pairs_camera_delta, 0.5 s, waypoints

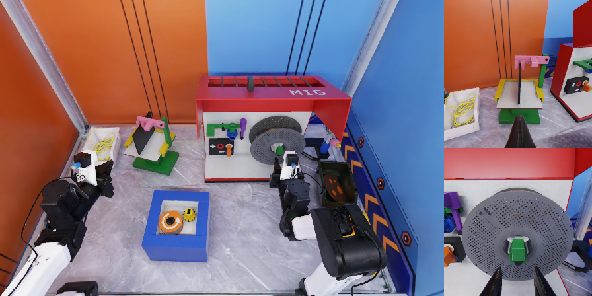R 204 42 880, -1 -76 65, 100 0 1, 35. L -332 47 768, 25 -68 69, 97 20 -16, 0. Camera 873, 0 -65 -76

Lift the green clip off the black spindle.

R: position x=-2 y=-28 z=+20 rotation rx=+0.5 ry=+0.0 rz=-0.6 grip=-1 | L: position x=+0 y=+0 z=+0 rotation rx=+0.1 ry=+0.0 rz=+0.0
